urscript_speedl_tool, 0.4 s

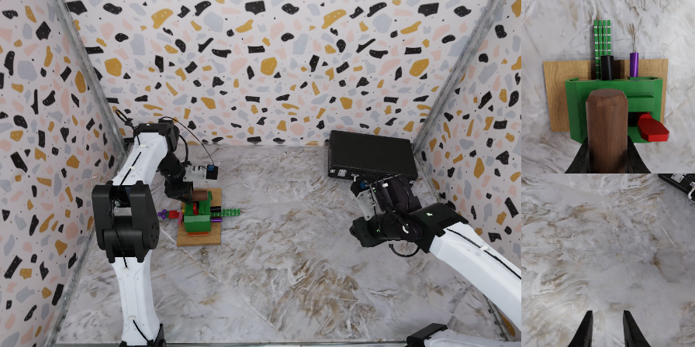R 268 674 417, -21 85 48, 91 -1 41, 28. L -190 731 553, 29 96 2, 7 0 -100, 30. Camera 848, 2 75 66, 100 -3 0

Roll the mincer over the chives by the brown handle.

speedl(in_tool([0.000, 0.000, 0.000, 0.00, 0.00, 0.00]), a=5) # right
rq_move(181) # right
speedl(in_tool([0.007, -0.012, -0.002, 0.06, 0.00, 0.01]), a=5) # left
rq_move(255) # left
